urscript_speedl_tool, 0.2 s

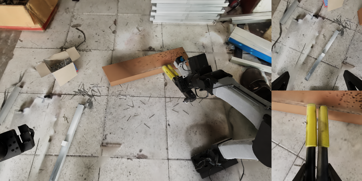R 214 709 385, -23 87 43, 89 1 46, 37. L -357 503 84, -19 88 44, 93 1 38, 95. Camera 814, 0 90 43, 100 0 0

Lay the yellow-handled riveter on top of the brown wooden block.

speedl(in_tool([0.113, -0.008, 0.051, 0.60, 0.16, -0.86]), a=5) # right
rq_move(255) # right
speedl(in_tool([0.000, 0.000, 0.000, 0.00, 0.00, 0.00]), a=5) # left
rq_move(0) # left
